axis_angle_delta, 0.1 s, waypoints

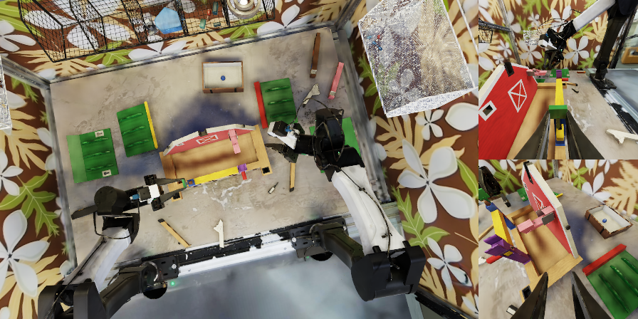R 342 -188 155, 38 74 -56, 85 -51 -10, 31. L 267 98 176, 8 -100 -3, -100 -8 -2, 23. Camera 248 -70 867, 8 -2 -100, -21 -98 0

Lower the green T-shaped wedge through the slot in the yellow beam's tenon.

right position: 0.0 0.0 0.0; rotation: -0.91 -0.34 0.22 0.2
left position: -0.4 -0.1 -0.5; rotation: -0.35 0.21 -0.91 0.8; gripper: 0.0
